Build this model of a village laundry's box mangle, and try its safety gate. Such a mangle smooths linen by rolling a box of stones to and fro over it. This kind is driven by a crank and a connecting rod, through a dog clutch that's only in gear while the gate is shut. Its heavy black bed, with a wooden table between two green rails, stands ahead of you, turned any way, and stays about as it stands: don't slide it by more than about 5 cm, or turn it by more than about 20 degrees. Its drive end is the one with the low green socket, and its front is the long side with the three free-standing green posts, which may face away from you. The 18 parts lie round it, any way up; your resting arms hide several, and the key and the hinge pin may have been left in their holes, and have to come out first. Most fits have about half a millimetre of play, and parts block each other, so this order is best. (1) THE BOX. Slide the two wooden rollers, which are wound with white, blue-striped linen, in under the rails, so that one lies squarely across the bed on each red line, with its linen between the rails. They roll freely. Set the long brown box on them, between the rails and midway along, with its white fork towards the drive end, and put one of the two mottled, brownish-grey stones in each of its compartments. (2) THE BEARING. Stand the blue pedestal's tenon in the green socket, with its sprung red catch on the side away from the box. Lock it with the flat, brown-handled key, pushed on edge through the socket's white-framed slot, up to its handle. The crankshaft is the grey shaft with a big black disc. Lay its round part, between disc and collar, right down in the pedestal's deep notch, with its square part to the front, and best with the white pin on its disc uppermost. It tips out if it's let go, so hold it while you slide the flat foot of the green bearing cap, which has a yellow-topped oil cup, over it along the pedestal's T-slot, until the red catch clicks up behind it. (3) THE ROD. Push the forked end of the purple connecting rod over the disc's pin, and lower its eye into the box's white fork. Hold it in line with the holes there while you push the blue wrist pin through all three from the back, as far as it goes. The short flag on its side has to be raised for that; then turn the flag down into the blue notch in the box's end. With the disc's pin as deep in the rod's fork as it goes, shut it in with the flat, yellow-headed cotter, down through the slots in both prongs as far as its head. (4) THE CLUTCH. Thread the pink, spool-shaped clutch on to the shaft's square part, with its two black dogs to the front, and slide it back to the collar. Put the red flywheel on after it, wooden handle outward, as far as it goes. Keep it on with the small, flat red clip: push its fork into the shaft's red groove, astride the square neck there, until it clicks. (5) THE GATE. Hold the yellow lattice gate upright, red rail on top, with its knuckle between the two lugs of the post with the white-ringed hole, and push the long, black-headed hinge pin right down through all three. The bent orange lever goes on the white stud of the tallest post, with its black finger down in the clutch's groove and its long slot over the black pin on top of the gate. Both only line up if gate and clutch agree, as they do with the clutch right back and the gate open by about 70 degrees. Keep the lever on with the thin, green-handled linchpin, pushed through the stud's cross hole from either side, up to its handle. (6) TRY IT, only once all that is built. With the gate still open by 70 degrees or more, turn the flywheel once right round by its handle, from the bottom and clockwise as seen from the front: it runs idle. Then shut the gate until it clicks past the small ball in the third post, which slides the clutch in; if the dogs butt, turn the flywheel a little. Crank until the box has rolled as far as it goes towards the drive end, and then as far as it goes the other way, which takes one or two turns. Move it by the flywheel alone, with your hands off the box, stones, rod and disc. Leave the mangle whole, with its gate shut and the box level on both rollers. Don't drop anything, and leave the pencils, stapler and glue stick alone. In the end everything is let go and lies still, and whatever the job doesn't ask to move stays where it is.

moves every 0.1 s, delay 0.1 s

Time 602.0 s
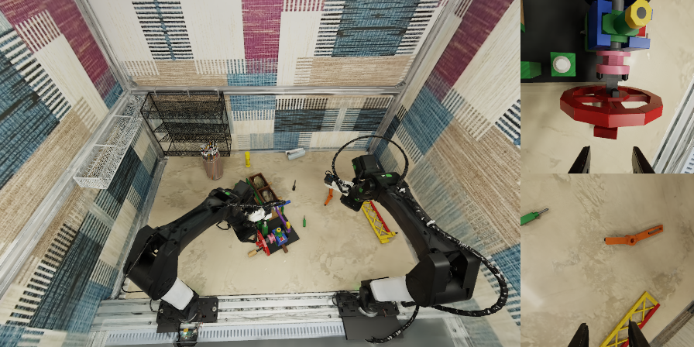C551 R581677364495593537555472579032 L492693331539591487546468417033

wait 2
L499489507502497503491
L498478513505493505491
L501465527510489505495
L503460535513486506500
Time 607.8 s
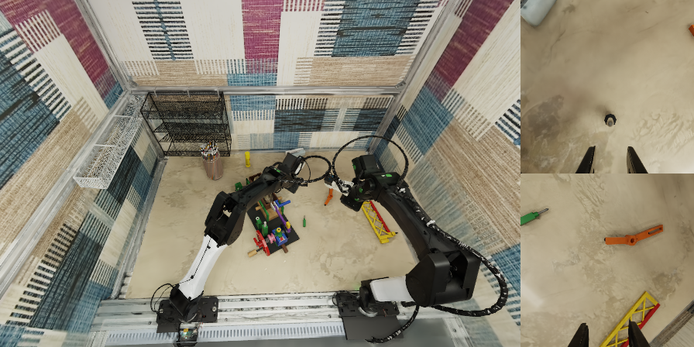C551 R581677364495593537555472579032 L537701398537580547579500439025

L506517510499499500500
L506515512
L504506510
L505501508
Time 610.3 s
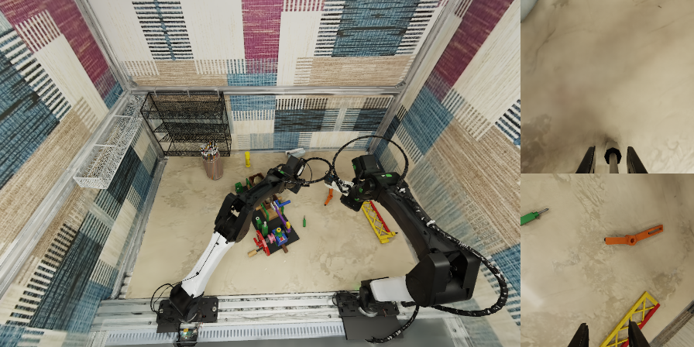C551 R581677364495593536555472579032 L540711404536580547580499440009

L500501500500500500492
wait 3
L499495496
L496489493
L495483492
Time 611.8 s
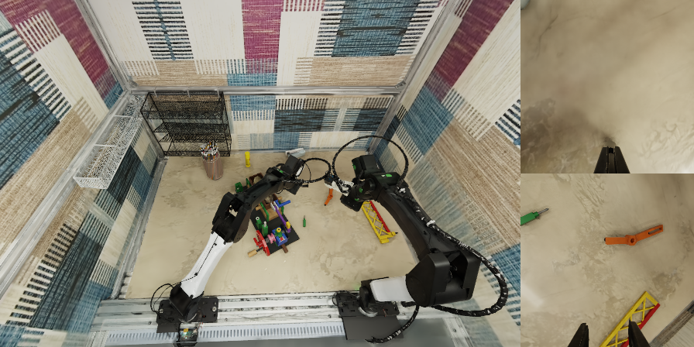C551 R581677364495593536555472579032 L538709401534583545580500440005

L502470499504501497496
L502472499504500497496
L502479500503500498496
L501493499
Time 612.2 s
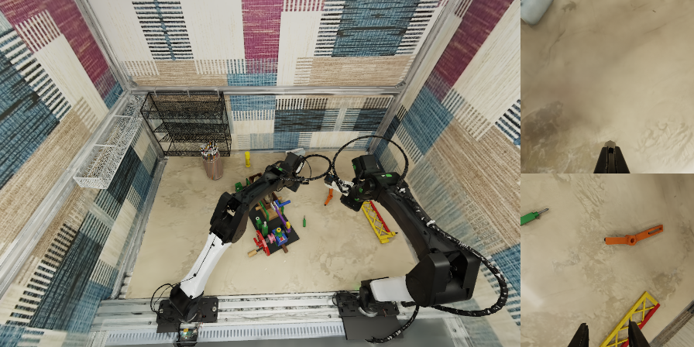C551 R581677364495593536555472579032 L538702401536581547580499440005

L501504499
L501508498
L501508499
L500508499
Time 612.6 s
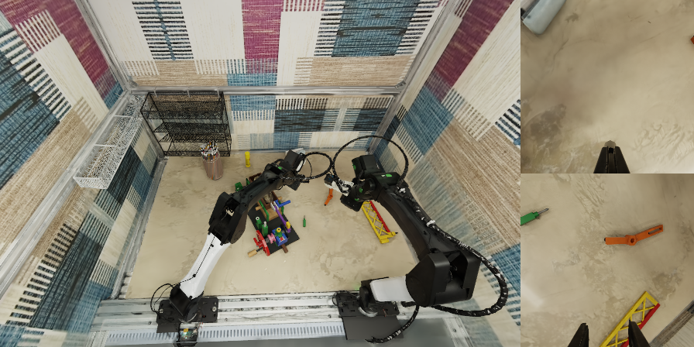C551 R581677364495593536555472579032 L538700401537580548580499440005

L499508500
L499507500
L499508500
L499507500
L499507500
L504500501498497493496
L508493502496495485496
L511484503495492479496
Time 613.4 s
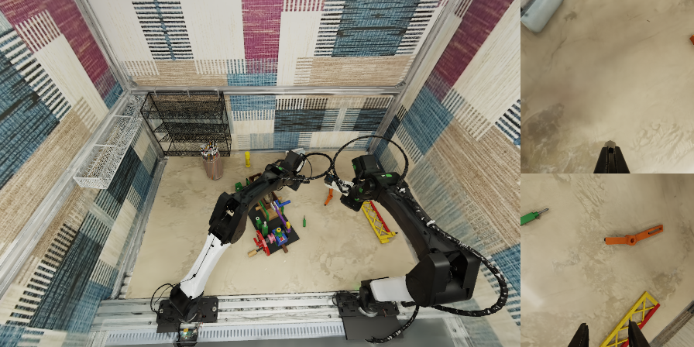C551 R581677364495593536555472579032 L539702400537580546581496441005

L515469504496492473496
L515455505498491470496
L513444505498491468496
L513433505499491467496
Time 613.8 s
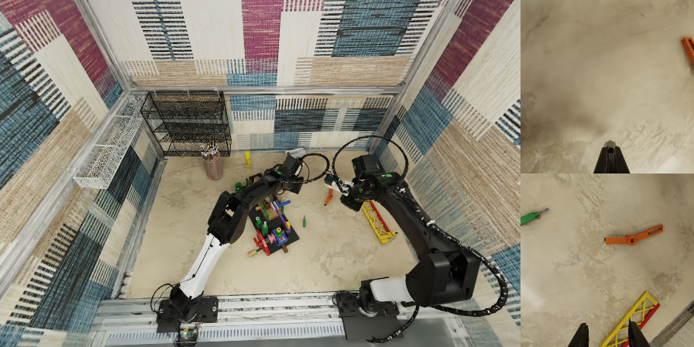C551 R581677364495593536555472579032 L541705398547578542583476450005

L514429505499492466496
L512430501498493466496
L510434499496494467496
L508437496495495468496
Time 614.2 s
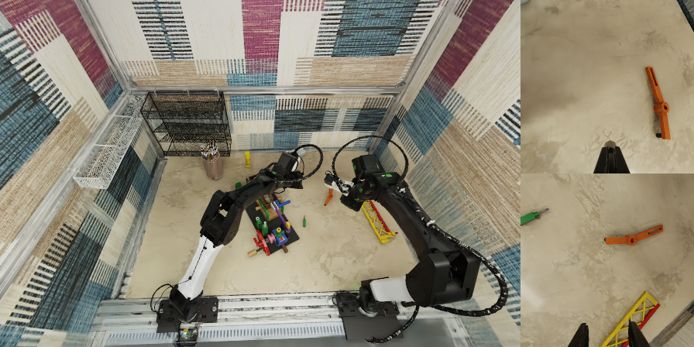C551 R581677364495593536555472579032 L544694396562566542578452461005

L507436495495496468496
L505434491494498468496
L504432489494499467496
L502430487494500467496
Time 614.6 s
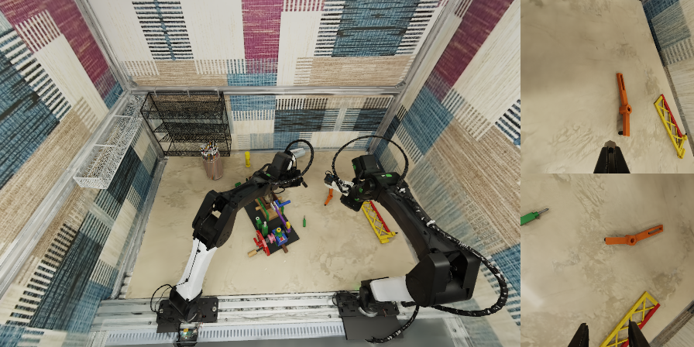C551 R581677364495593536555472579032 L545686393574555538566430472005

L500430485494501468496
L498430481493502469496
L497431479493503469496
L494432475492505470496
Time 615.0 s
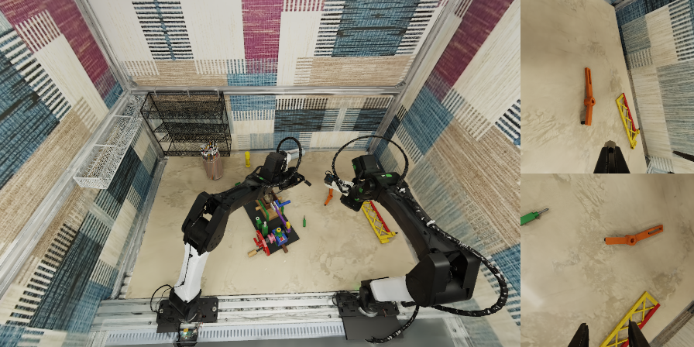C551 R581677364495593536555472579032 L544677387585541534548414484005

L492433473492507470496
L489434469491508471496
L487435465491509472496
L485437461491511474496
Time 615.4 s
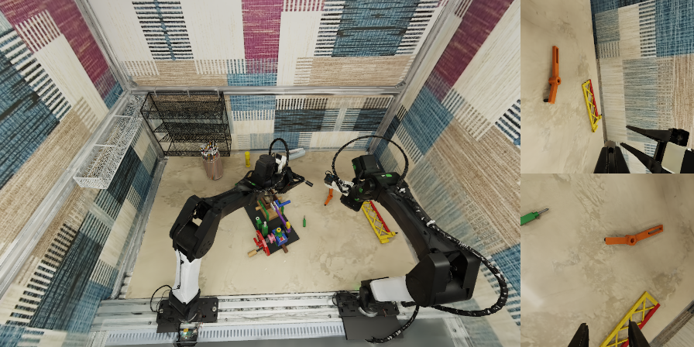C551 R581677364495593536555472579032 L541668378593525526527404498005

L484438459491512475496
L487446469495510480496
L485450468496511482496
L484455466496511484496
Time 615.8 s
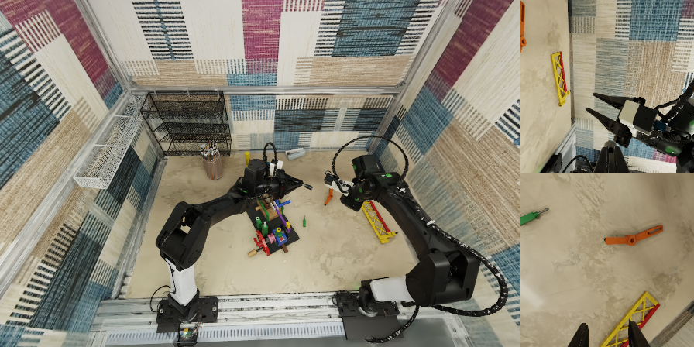C551 R581677364495593536555472579032 L538660369598513517512401509005

L483460467496511486496
L483462469497510487496
L484464472499509489496
L485469474500508490496
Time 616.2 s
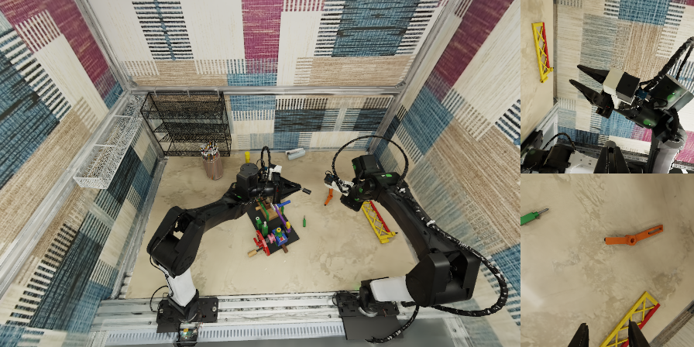C551 R581677364495593536555472579032 L533655360600504507502402520005

L487471478501507492496
L488472482502505492496
L489474485503504493496
L489477487503503494496
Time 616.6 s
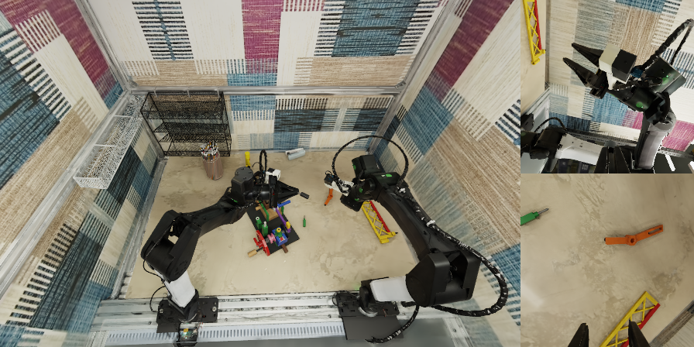C551 R581677364495593536555472579032 L531653355600500503500403525005

L489478488504503495496
L489480489504502496496
L489481488504502496496
L490481490505501496496
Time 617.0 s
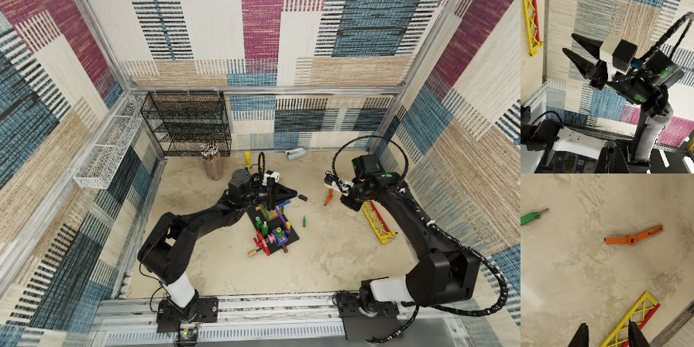C551 R581677364495593536555472579032 L529653353600500501499404527005

L492482493505501496496
L494481496506501496496
L494481496506501496496
L494481497506501496496
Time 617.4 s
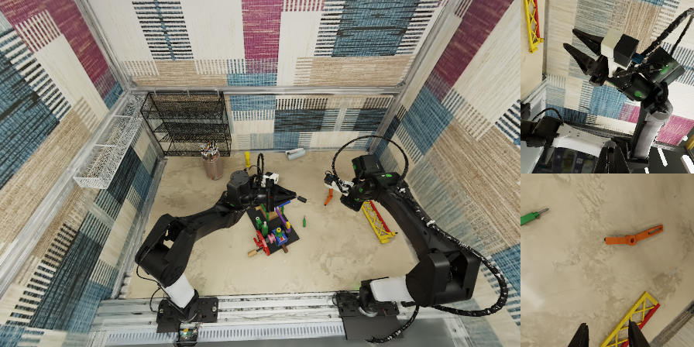C551 R581677364495593536555472579032 L529653352600499500499404528005

L494481497506500496496
L495483497506500497496
L497488497504500498496
L499495498
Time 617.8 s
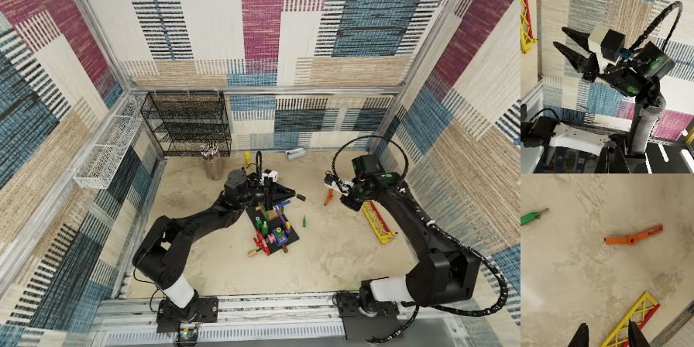C551 R581677364495593536555472579032 L527648351600496500496403523005

hold
L500503501
L500503501
L501503501
L501503501
L501503501
L501503501
L501503501
L501503501
L500502501
R492495506506502506506 L500503501
R484491511512505511506 L501502501
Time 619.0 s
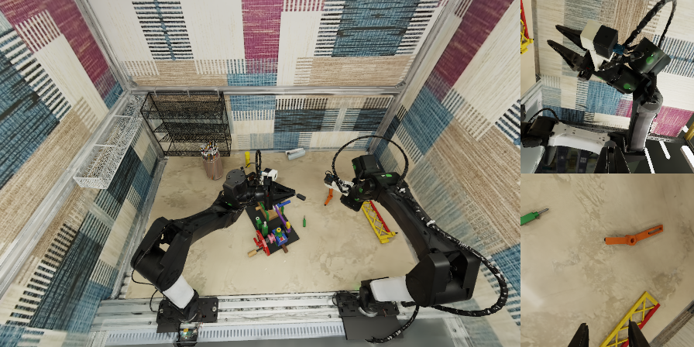C551 R581677364495593537555472579033 L527647351600496500496403522005

R477485513517506516500 L501502501
R472479515520506519500 L500502501
R468474514521505522500
R467474512520505523500
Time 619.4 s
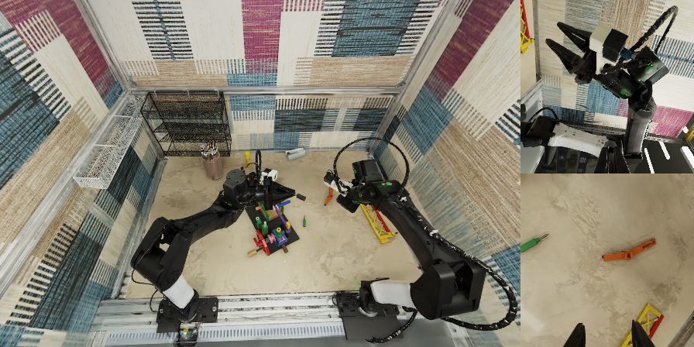C551 R576676365487587548563469572037 L527648351600496500496403522005

R468473508519504524500
R468472507519503525500
R468469504519502526500
R468468503518501526500
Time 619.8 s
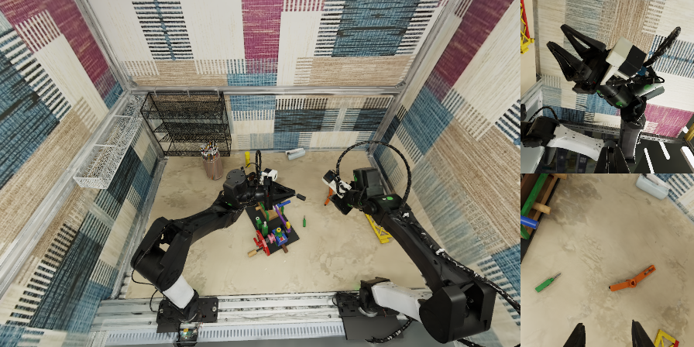C551 R567671365471572563572473563037 L527648351600496500496403522005

R469465500518499527500
R470464498517498527500
R471463494517497528500
R471462491516496528500
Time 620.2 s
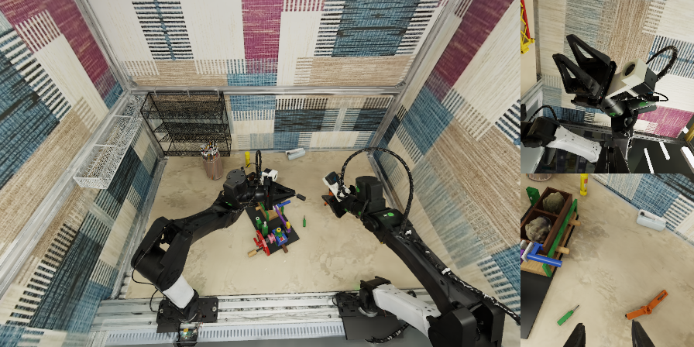C551 R560667363458557571577481561037 L527648351600496500496403523005

R472462487516495528500
R473460485515494528500
R475460482515492528500
R477460480514491528500
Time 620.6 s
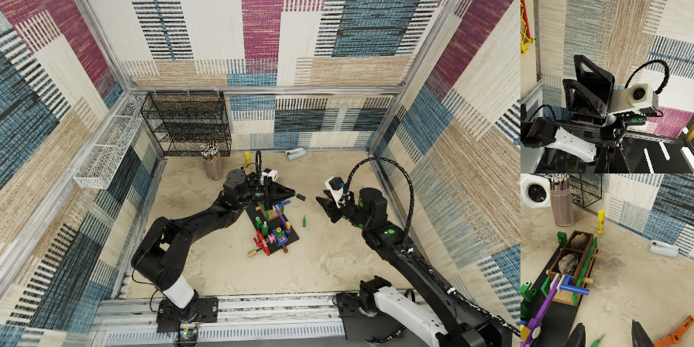C551 R552660357442534574578494563037 L527648351600496500496403523005

R480461476514490527500
R481462474513489526500
R486466481511492520500
R488469482510492518500
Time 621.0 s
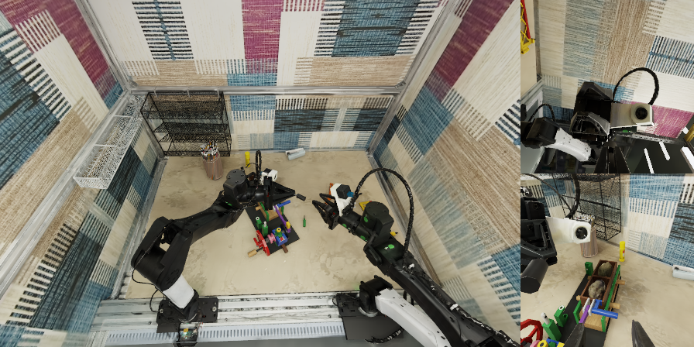C551 R547655349431513571572505569037 L527648351600496500496403523005

R490470483510493517500
R491477482508493515500
R493478485507494513500
R493481488507495510500
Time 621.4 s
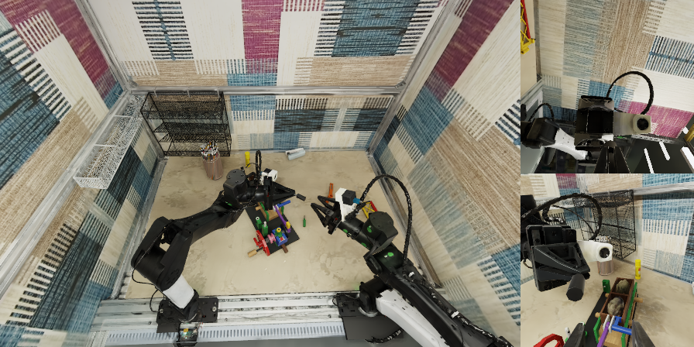C551 R544651345426500567567511574037 L527648351600496500496403523005

R493485490506495508500
R493490490505495507500
R494491491504496506500
R494491491504496506500
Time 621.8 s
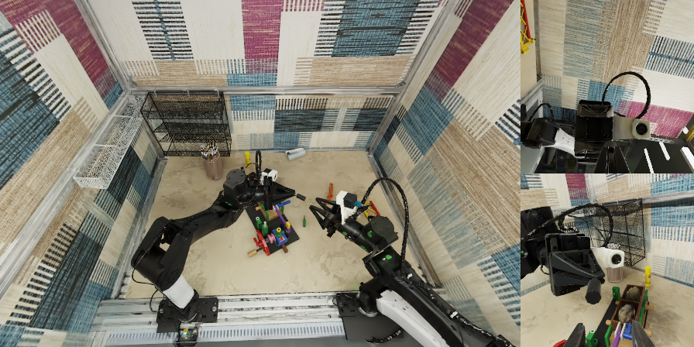C551 R542651343423496564563513577037 L527648351600496500496403523005

R494490491504496506500
R496490493504497505500
R498490495504498504500
R499489497504499503500
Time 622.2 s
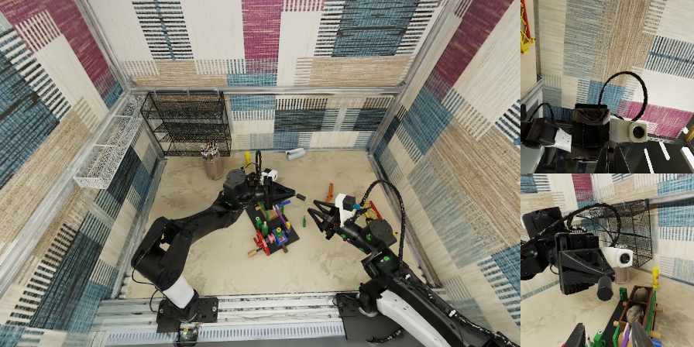C551 R541651341421494561560514579037 L527648351600496500496403523005

R500490497504499503500
R500490498504500503500
R500490498504500503500
R500492498503500502500
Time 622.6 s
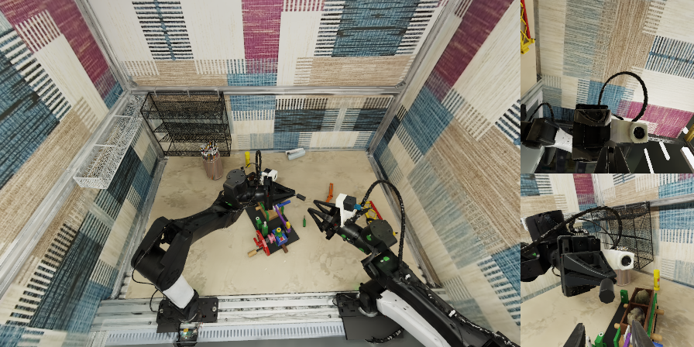C551 R541650341421492561560514579037 L527648351600496500496403523005

R500495499
R500497499
hold
hold
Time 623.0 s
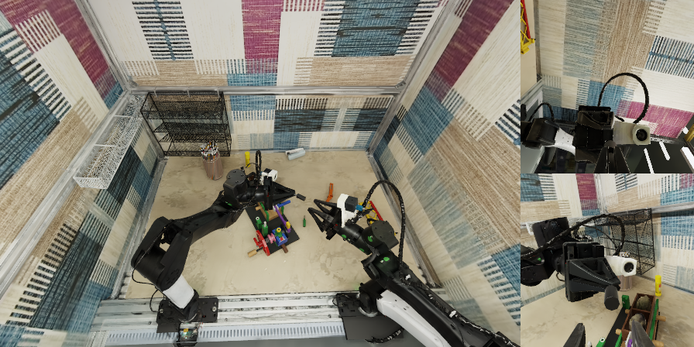C551 R541648340421489560559513580037 L527648351600496500496403523005

hold
R501501502
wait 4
R496496505505500499500
R491492509510500498500
R488493513511500498500
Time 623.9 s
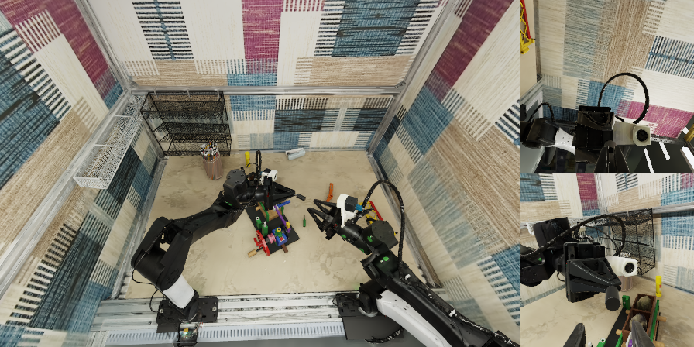C551 R540649342421490560559512580037 L527648351600496500496403523005

R488492512510499498500
R491487507510499499500
R492483504509500501500
R492481503508500501500
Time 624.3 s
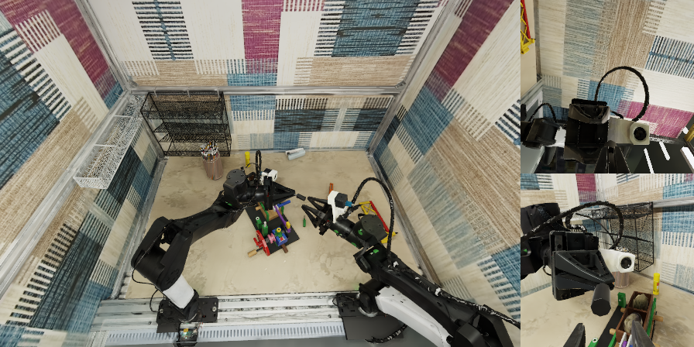C551 R536652346420492560559508580037 L527648351600496500496403523005

R492482504506500502500
R495484504505500501500
R494487504505500501500
R493489503504499501500
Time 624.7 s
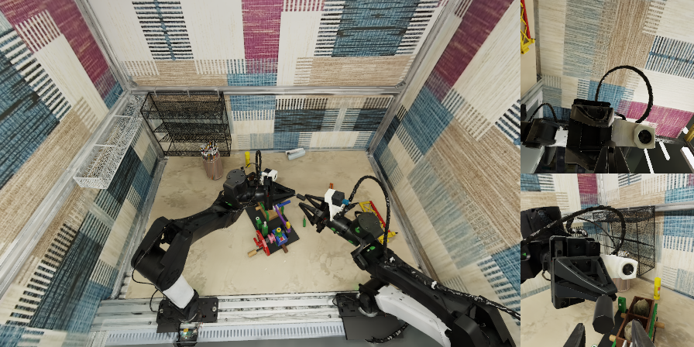C551 R534651347420492560559508580037 L527648351600496500496403523005

R491489503504499501500
R494487502504499501500
R496486501505500501500
R498486500505500501500
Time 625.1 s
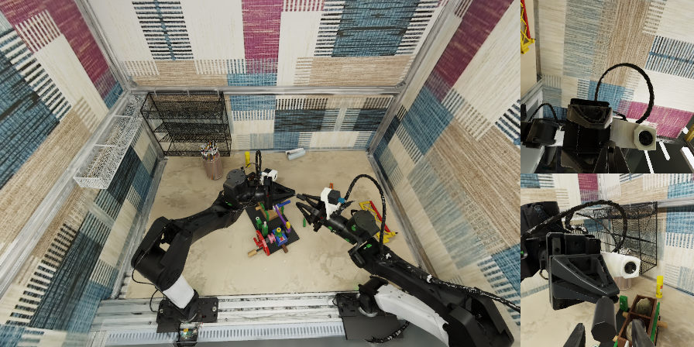C551 R533652348420492559558508581037 L527648351600496500496403523005

R498487499505500501500
R499488499504500501500
R499488499504500501500
R499489500504500501500
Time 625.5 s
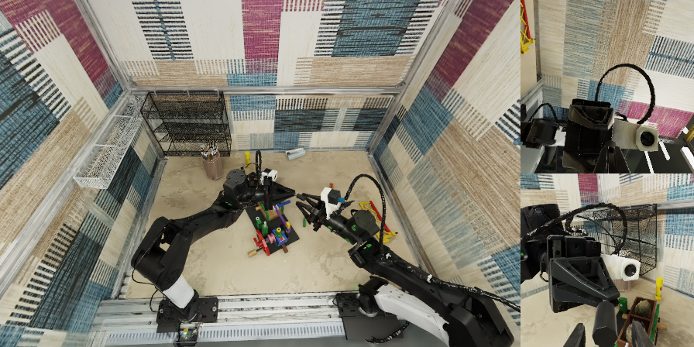C551 R532650348420491559559507581037 L527648351600496500496403523005

R499492499503499501500
R500496499
hold
hold
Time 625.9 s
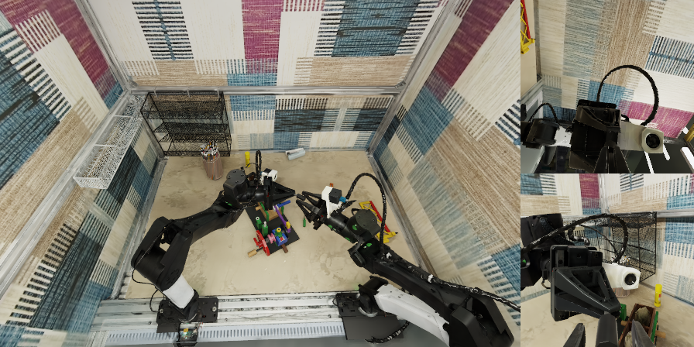C551 R532648348420489559559506581037 L527648351600496500496403523005

hold
hold
R500501500500500499462
R499501500500500499462
R499501500499500499483
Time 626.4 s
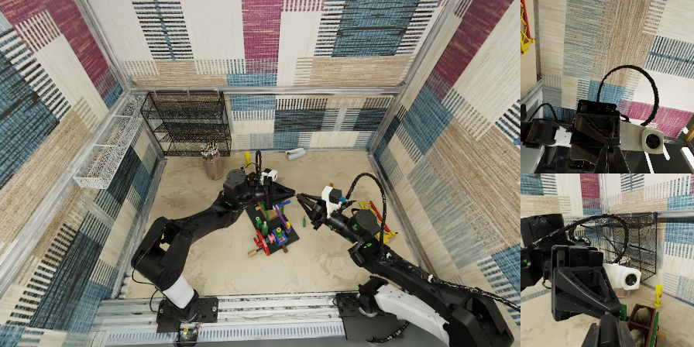C551 R532648348420489558558505581015 L527648351600496500496403523005

R500501501499500500486
R500501501499500500486
R500501500500500500486
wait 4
L500500500500500500514
L500500500500500500512
L500500500500500500509
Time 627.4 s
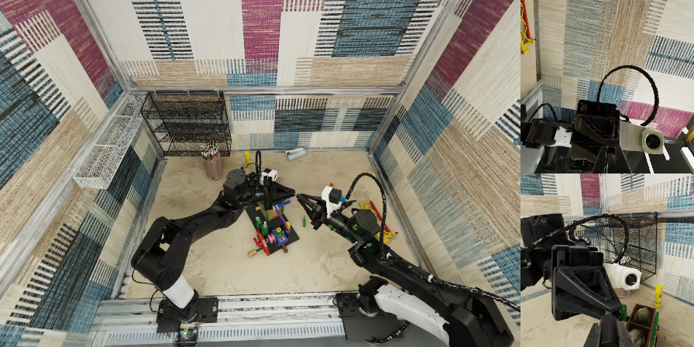C551 R532648348420489558558505581014 L527648351600496500496403523017

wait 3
L492500498500501500500
L485501497500502500500
L481501495
L486500492500503500500
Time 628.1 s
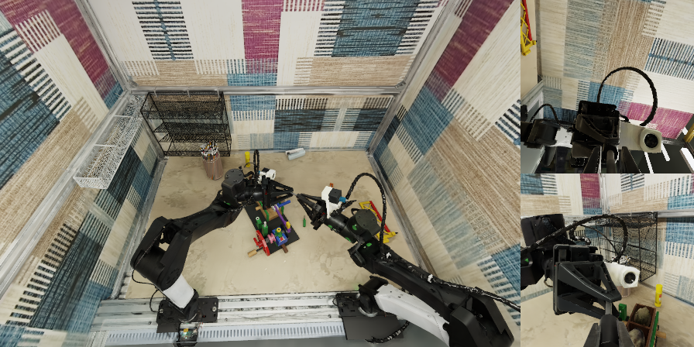C551 R532648348420489558558505581014 L524649353600497501497403524017

L488496490501503499500
L489493490502503499500
L487494492
L488494493502501499500
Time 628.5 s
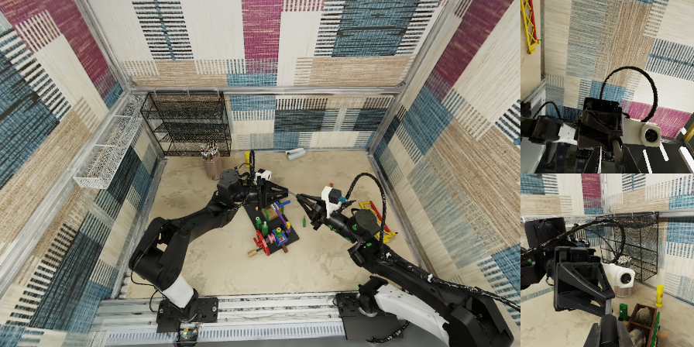C551 R532648348419489558558505582014 L521650353600497501497403524017

L488495492
L489495492
L490495493501501500500
L493495493
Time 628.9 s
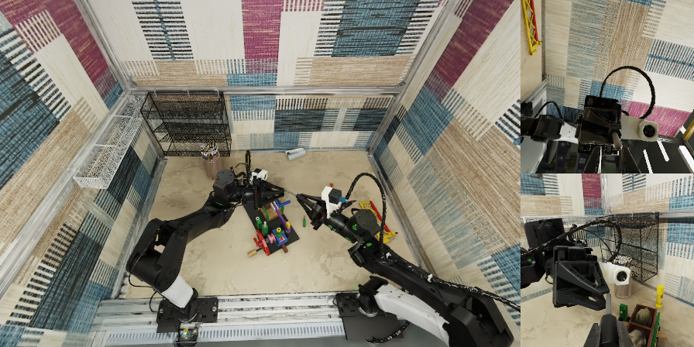C551 R532648348419489558558505582014 L518650353600497501496403523017

L496494491
L497496491
L497497492
L498498492
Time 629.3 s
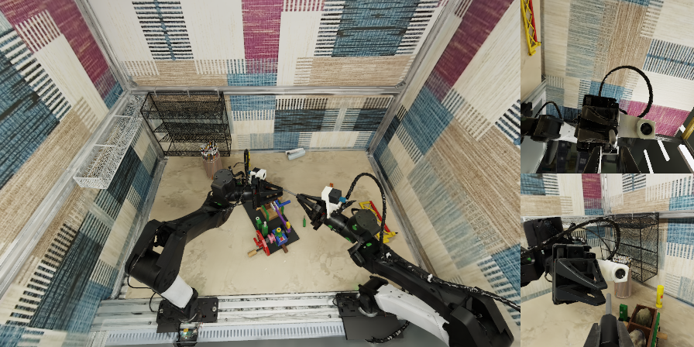C551 R532648348419488558558505582014 L517649353600496501496403523017

L498498493
L499499496
hold
hold
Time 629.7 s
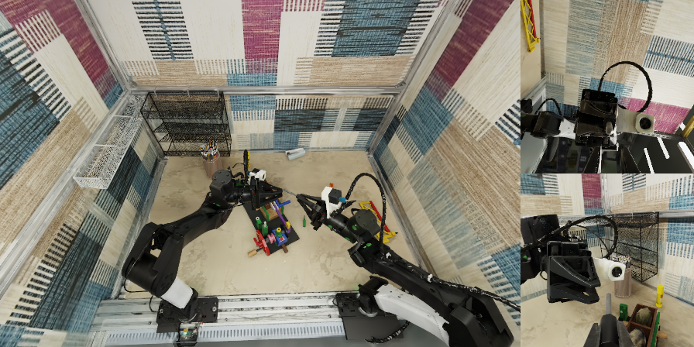C551 R532648348419489558558505582014 L517648351600496500496403523017

hold
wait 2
L489505509498495502500
L478510518497490504500
L472513529496484507500
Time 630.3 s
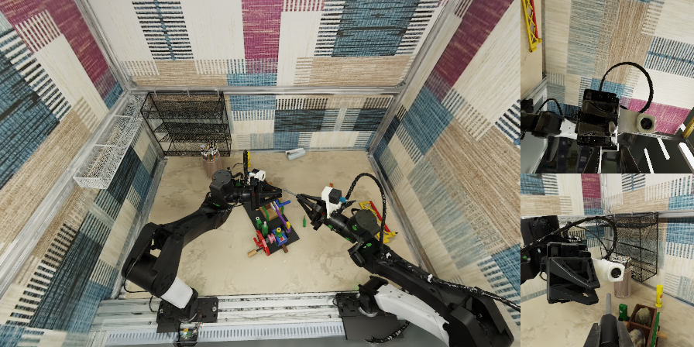C551 R532648348419489558558505581014 L514650353600498503497403524016

L473513536496479509500
R495508508494501496490 L478513535496479510500
R489515515488502492490 L481512534497480510500
R481520523482502487490 L481510533498481511500
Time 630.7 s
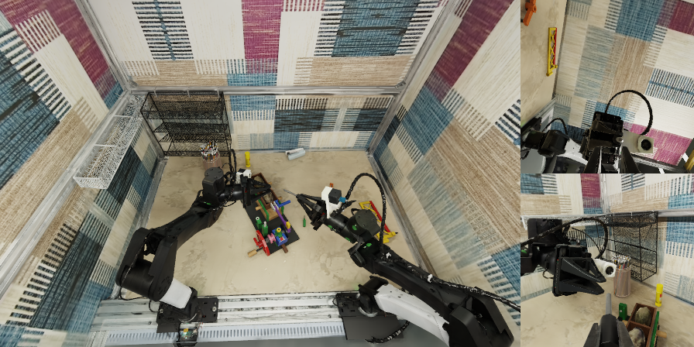C551 R532650349420492559559507581014 L506655362597508522501404529016

R476520526479502485490 L480507532500481512500
R473520526478501483490 L476508530500481514500
R473523524478501482490 L473509529500480516500
R472526520478500481490 L470511527499481517500
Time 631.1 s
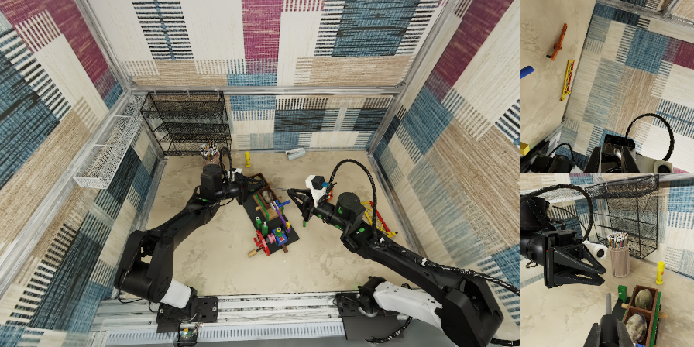C551 R523653358421515559561514578014 L500660370590521538508406532016

R473528517478500480490 L468513524498481519500
R475529513479500480490 L465515520497482520500
R477530510480500479490 L463515516497483521500
R479531506481500478490 L461515512496485522500
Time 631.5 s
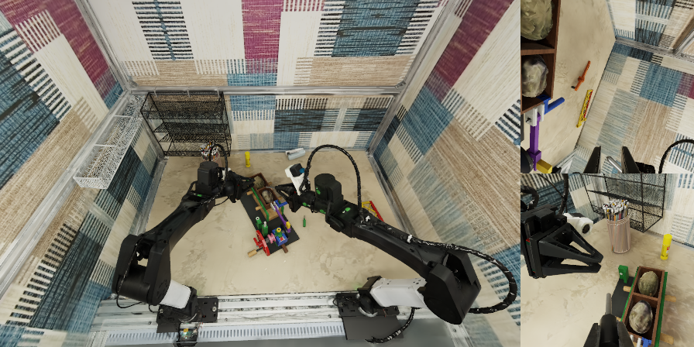C551 R514659364426539554564518575014 L491665375578538550519410538016

R480532503481499477490 L460515509496486523500
R483533499482499477490 L459514504495487523500
R485533497482498476490 L458514500495488524500
R488534493482498476490 L457513495494490524500
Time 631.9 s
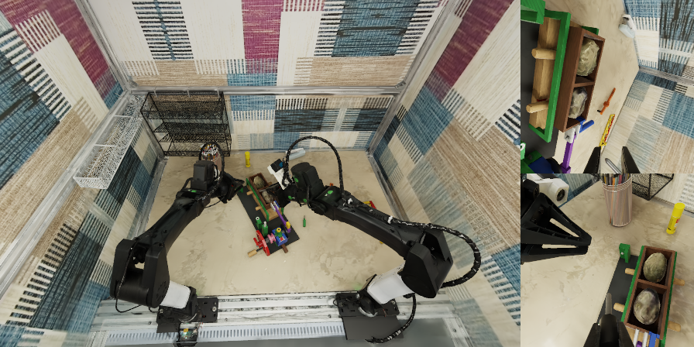C551 R506666366435561546567516573014 L480671376561556556533418546016

R490534490483497475490 L456512493493491525500
R494534486483497475490 L456510489492492525500
R496534483484497474490 L456509486492493525500
R499533481484496474490 L455508481491495525500
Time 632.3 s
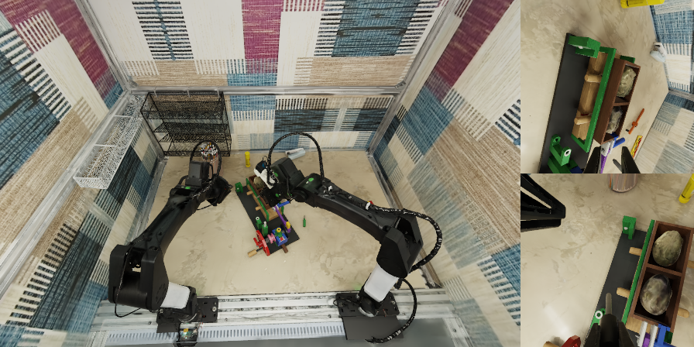C551 R501673365449579535568512572014 L468676373543572555546431555016

R501533480485496473490 L455507478490496526500
R503532479486496475490 L457504476489497525500
R505529479488496477490 L461502477490497522500
R507525481489496480490 L466500479491498519500
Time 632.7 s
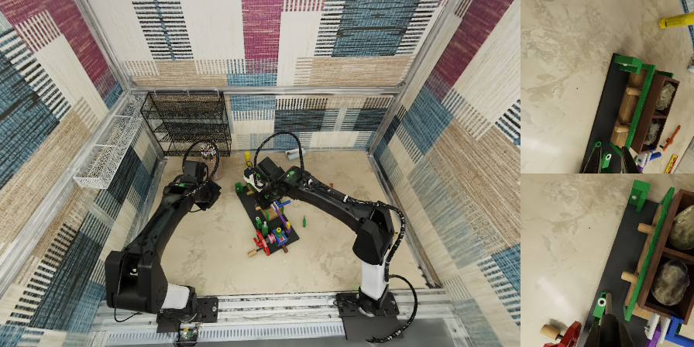C551 R498680362466591524568506574014 L457678367525584548558448562016

R505520485492497485490 L471498482492498516500
R503517488494497488490 L476496485494499513500
R501515490495497491490 L479495488495499511500
R499513491495497492490 L482495489496499510500
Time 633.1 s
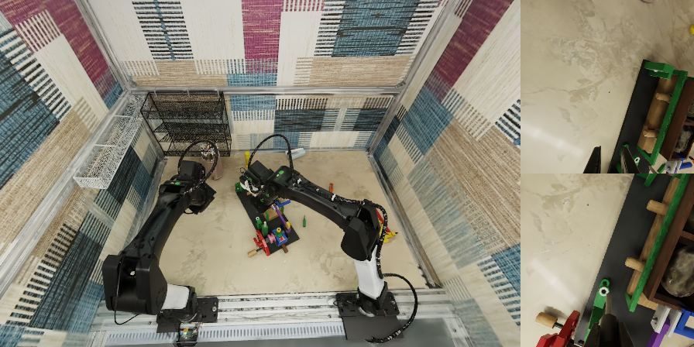C551 R498684360474595520567502575014 L452679363515589542564459565016

R498512493496498494490 L484494492497499509500
R499511493496498494490 L486493493498499508500
R500509493496498495490 L486491495499498507500
R500507494497498496490 L486489497500497506500
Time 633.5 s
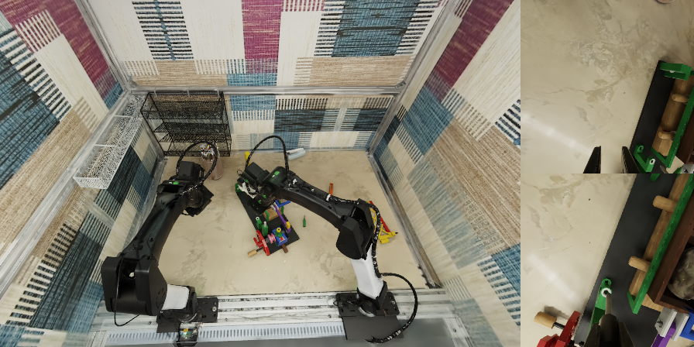C551 R497686359477596518566501575014 L448680359509592538567466566016

R501506494497499496490 L487488499500497505500
R502506494497499496490 L490489500501498504500
R502506494497499496490 L492491500501498504500
R501506495497499497490 L494493500500498503500
